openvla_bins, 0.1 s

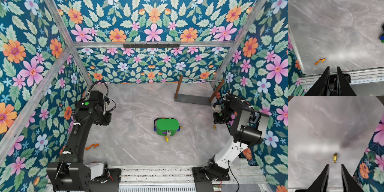R 516 188 916, 1 63 78, 100 -4 2, 29. L -224 149 759, 4 42 91, 99 11 -10, 18. Camera 888, -1 -63 -78

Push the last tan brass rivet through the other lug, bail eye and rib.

128 129 129 128 128 128 79 128 128 128 128 128 128 49
